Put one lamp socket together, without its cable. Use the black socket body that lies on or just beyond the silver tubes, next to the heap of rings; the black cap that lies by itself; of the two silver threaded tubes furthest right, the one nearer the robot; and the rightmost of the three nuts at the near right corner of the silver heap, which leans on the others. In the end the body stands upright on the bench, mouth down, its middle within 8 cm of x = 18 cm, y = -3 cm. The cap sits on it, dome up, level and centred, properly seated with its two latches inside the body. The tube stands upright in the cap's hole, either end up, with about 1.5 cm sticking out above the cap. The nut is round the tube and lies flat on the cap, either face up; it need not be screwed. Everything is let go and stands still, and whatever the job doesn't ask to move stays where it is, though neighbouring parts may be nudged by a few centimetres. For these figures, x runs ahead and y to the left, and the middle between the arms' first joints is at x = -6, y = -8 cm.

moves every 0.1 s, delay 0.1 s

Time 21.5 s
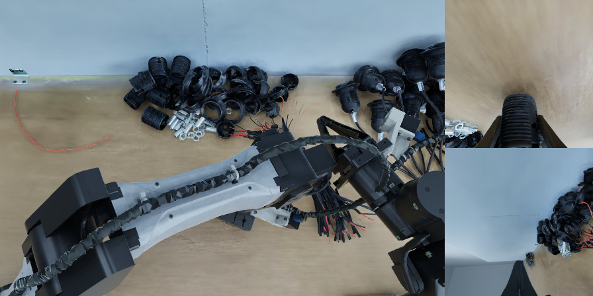C569 R536627309447506584504600495000 L500667285467594511467499406038

R499490498504499501500 L501507501
R499490499504499501500 L501506501
R499490499504499501500 L501506501
R499491499504499501500 L501506501
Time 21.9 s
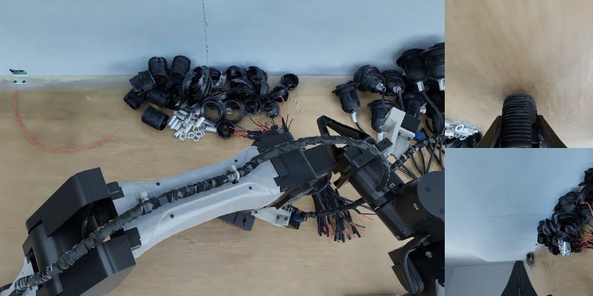C569 R536626309446505584503600496000 L500667285467594511467499406038

R500491499503499501500 L501506501
R499492499503499501500 L501506501
R499493499 L501506501
R499493498 L501506501
R499493499 L500505501
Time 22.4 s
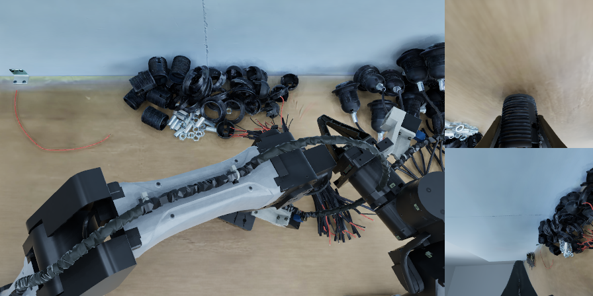C569 R536626309446505584503600497000 L500667285468594511467500406038

R499493498 L500504500
R499493498 L499502500
R499493498
R499493498
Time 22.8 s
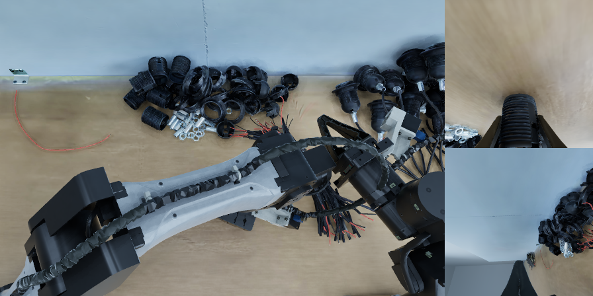C569 R536626309446505584503600497000 L500668285467594511467499406038

R499493498
R499493499
R499493498 L500500501500500500525
R499493499 L500500501500500500525
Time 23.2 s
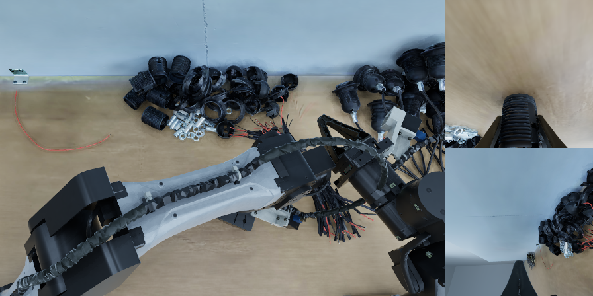C569 R536626309446504584503600497000 L500669285467594511467499406048

R499494499 L500500501500500500515
R499494499
R498494498
R498494499
R499495499
R500495499
R499495499
R499495499
R499495499
R499495499
R498495498
R498495498
R499495499
R499496499
R499496499
R499496499
R500496499
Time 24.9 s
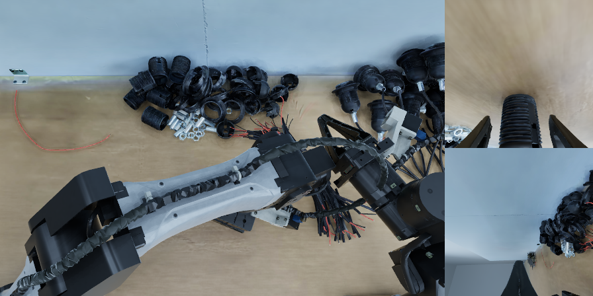C569 R536625308446503584503600498000 L500669285467594511467500406062

R499496499
R499496499
R499496499
R499497499
R499497499
R499497499
R500497500
R500497500
R500496500 L499484500
R499497499 L498469500
R499497499 L497464499
R498498499 L492464499500498494500
R498498499 L486466500500495488500
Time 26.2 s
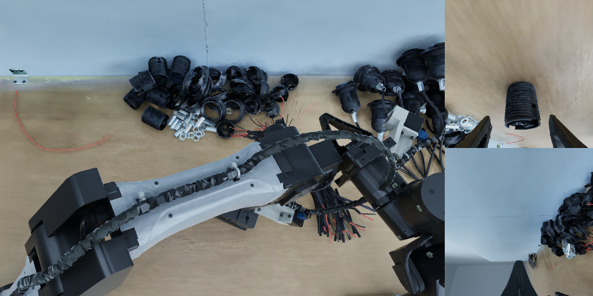C569 R536625309447502585502600498000 L501662285468594511467500406062

R492502501498497492514 L478467500501492482500
R486506504496494485507 L479469504502489476500
R480507506494492478505 L483474505502488473500
R477508508493491475500 L488478505502489471500
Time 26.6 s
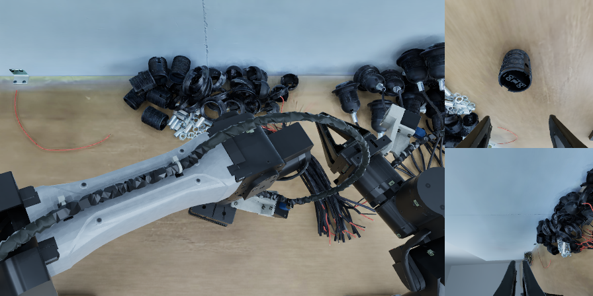C569 R534625310445509583511599496006 L491654286481598511476506403062

R477516507491491473508 L491481505502489470500
R479523505490491471506 L492480504502489469500
R481525504490492471508 L493479505502489469500
R483522505490492471505 L493477505503489469500
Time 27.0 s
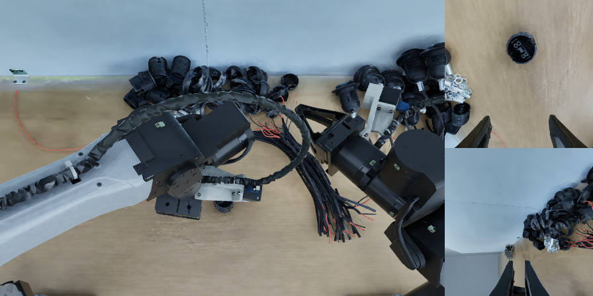C569 R526628312441528575534594492016 L483649287504599512490512401063

R484520506491493471507 L493477505503489469500
R486519506491493470505 L493477505503489469500
R486520505491493470508 L493477506503490468500
R488521504491493470506 L493476506503490468500
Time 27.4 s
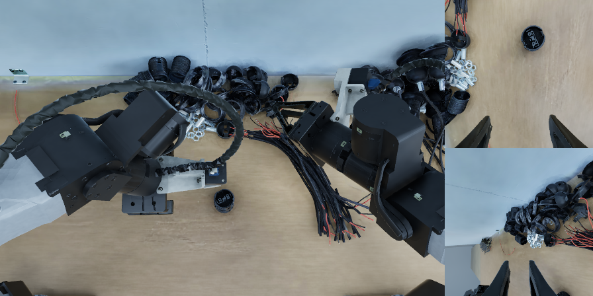C569 R519632314444549567557581489025 L476645288526595517507516401063

R489521504491493470508 L493475505503491469500
R490520503491493470505 L494474505504491469500
R491519503492493470507 L494474505504492468495
R491519503492493470505 L493474504504492468495
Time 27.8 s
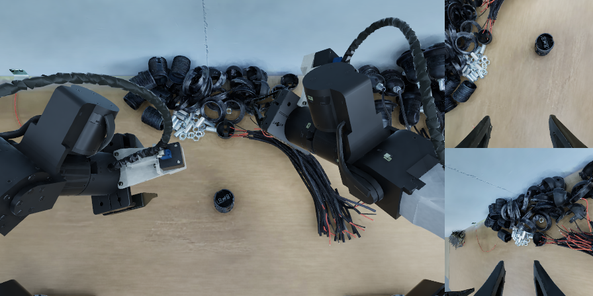C569 R512636317453566559577564489035 L469640289546585525525514404061

R492519502491493469508 L493472504505492468500
R493519502491493469506 L494470504505493469500
R495518501491493469508 L493470504506493469500
R496518500491493469505 L492470504506494469500
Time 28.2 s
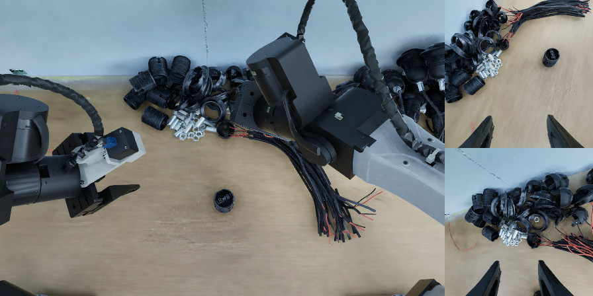C569 R505639320467580551590542493045 L463635291561571535541508409058

R498519500490493468507 L491470503506494469500
R499519498490492468505 L491468503507495469500
R502522497490493469507 L498473501507499476500
R505524495490493469505 L504478499507503484500
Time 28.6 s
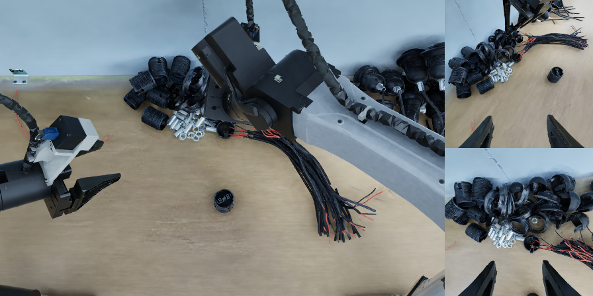C569 R500643322481588544598522498052 L457631293570555544553500415058

R509527494492495476500 L509483497506505490500
R512526493495497483500 L508487498506504493500
R515523492496498488500 L506490498505503495500
R512520494498499491500 L505491498505503496500
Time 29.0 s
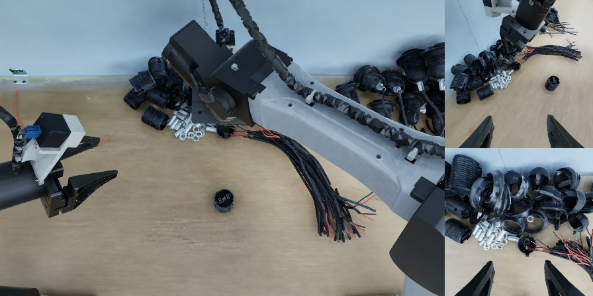C569 R499650322495592538600505502056 L458628293575549545553497415058

R509518496498499493500 L505491498505503496500
R507518497499500494500 L504491498505503496500
R505517498499499494500 L504491498505503496500
R505518498499500494500 L504491498505503496500
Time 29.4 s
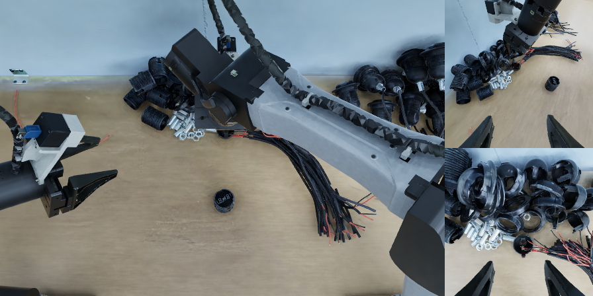C569 R500653321496593538600504502056 L458628293575549545553497415058

R505518498499500494500 L505491498505503496500
R506517497499500494500 L505491498505503496500
R506514496499499494500 L505491498505503496500
R506511496499500494500 L504491498506503496500
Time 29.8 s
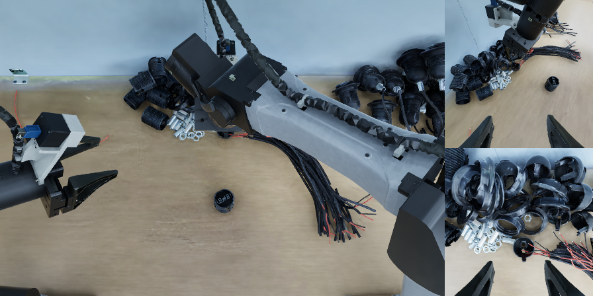C569 R500655322496592538600504502056 L458628293575549545553496415058

R506510497498500494500 L504491498506503496500
R507509496498500494500 L504493498505503497500
R507509496498500494500 L503494499504502498500
R507509496498500494500 L503495499503502498500
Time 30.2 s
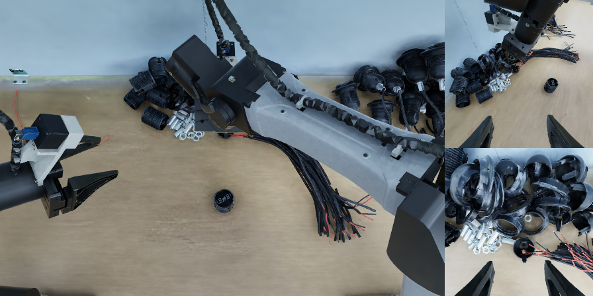C569 R500655322496592538600504502056 L458627292576547545552497415058

R507509496498500494500 L503495499503502498500
R507509496498500494500 L502495499503502498500
R507509496498500494500 L502495500503502498500
R507509496498500494500 L502495499503502498500
R506508496498499494500 L503495499504502498500
R505505497499499495500 L502494499504502498500
R503501498 L502495499504502498500
